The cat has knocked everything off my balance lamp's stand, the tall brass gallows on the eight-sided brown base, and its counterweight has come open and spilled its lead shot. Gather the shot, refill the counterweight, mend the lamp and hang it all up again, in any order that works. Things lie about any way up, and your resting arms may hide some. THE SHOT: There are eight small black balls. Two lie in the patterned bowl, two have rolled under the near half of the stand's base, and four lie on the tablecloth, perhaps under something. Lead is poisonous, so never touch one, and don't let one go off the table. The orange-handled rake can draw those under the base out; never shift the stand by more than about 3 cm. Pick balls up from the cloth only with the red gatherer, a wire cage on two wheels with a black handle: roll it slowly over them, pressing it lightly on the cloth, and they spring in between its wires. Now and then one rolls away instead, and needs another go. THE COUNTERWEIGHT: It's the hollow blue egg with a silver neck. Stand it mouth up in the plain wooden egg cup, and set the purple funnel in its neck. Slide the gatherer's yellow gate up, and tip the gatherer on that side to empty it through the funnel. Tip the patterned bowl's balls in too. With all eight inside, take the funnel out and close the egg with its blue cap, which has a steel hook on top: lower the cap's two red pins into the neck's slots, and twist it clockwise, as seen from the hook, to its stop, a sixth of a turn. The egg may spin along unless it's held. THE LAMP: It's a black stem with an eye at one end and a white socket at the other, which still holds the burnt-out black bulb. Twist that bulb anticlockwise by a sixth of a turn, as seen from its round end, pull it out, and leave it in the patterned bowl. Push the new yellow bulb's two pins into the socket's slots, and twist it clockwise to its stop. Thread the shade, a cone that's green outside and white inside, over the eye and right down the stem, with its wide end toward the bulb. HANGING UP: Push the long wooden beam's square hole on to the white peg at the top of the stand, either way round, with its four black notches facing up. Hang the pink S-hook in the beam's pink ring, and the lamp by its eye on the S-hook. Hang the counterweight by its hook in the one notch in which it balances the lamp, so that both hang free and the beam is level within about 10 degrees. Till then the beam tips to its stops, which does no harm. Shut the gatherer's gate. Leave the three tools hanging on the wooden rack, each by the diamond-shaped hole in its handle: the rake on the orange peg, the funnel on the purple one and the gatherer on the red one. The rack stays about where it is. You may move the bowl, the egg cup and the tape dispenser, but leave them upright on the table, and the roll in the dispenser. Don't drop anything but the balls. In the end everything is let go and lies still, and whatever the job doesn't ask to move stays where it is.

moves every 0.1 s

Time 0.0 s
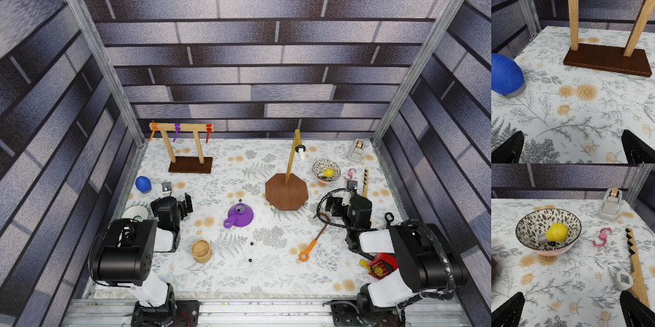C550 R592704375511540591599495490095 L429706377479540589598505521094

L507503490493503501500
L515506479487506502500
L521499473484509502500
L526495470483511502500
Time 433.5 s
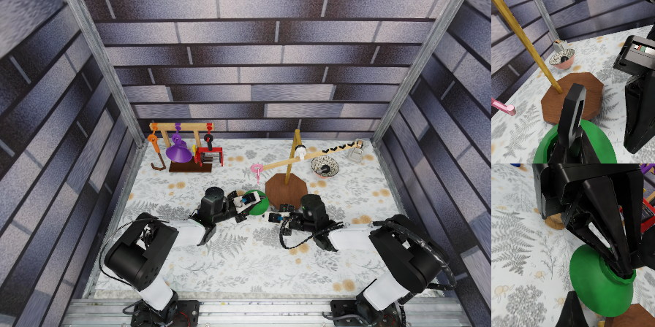C550 R515699350415538535516455588000 L512688361586523546535537414013

R494487501503496504500
R495489501502497503500
R497493501502498502500
R498496500
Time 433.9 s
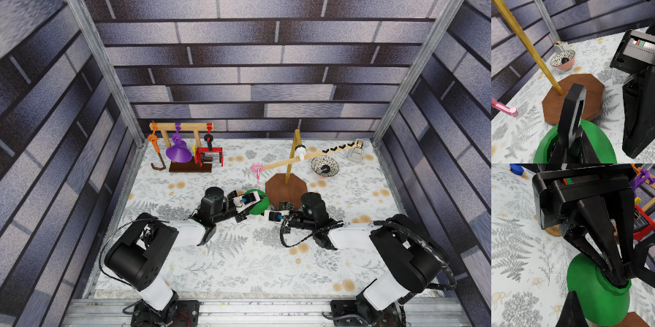C550 R513696351413535534515453587000 L512688361586523546536538415013

L500502500
L500502500
L500502500
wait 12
R499504503
R498507506501500501500
R498511508
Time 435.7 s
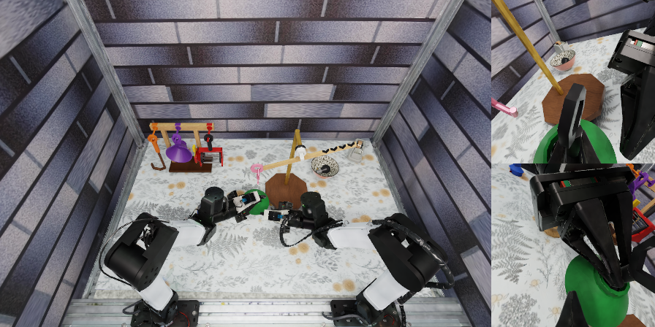C550 R513696351412534534515453587000 L512688361586523546536538415013

R498514507500500500500
R499509505
R499504505
R499504505
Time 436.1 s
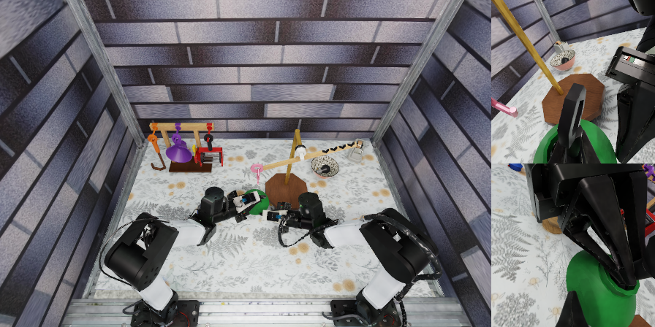C550 R512699353412535534515453587000 L512688361586523546535538415013

R500506504
R500508503
R500507503
R500507503
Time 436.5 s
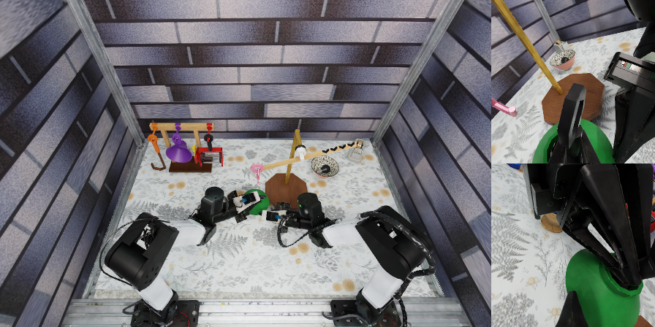C550 R512701353413535534515453587000 L512688361586523546535538414013

R500507503
R500507503
R500505503
R501504502
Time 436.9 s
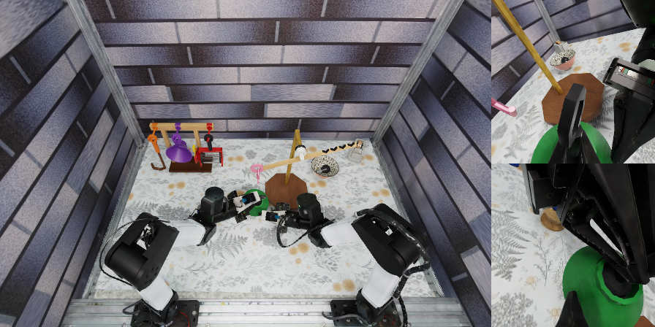C550 R512702354413535534515453587000 L512688361586523546535538414013

R501502501
R501503501
R501503500
R501503500
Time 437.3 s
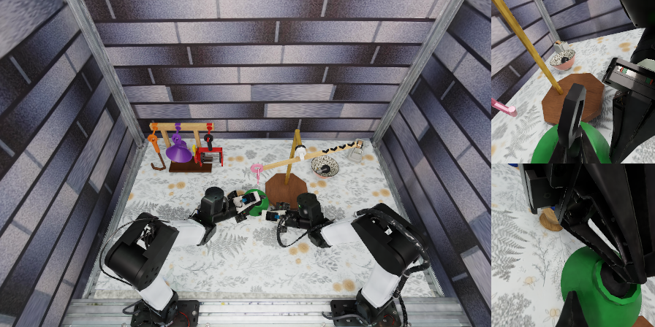C550 R512702354413534534515452587000 L512688361586523546535538414013

R501503500
R500502499
R500502499
hold
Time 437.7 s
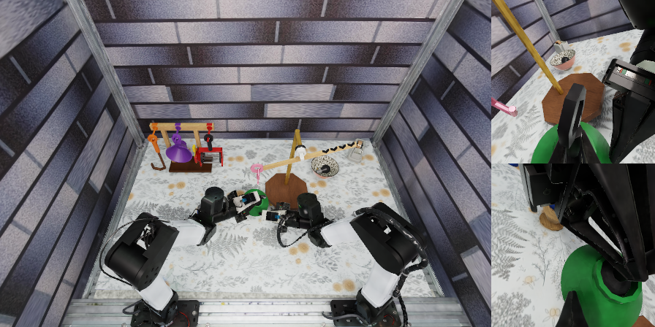C550 R512703355412534534515453587000 L512688361586523546536538415013

hold
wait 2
R502499495498500499500
R504497490497500499500
R508495486497500498514
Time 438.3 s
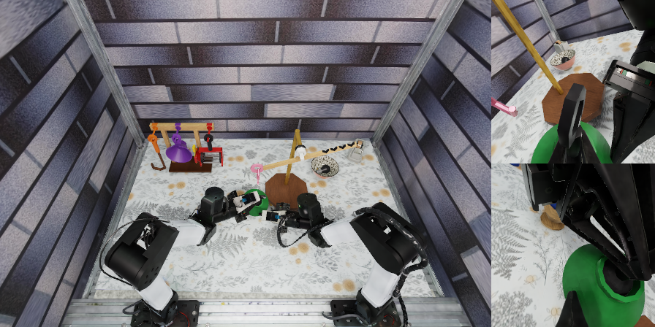C550 R512703354412535533515453587001 L512688361586523546536538415013

R511491483498499499507
R520486479498499499518
R528485476498499499512
R528486480499499499519
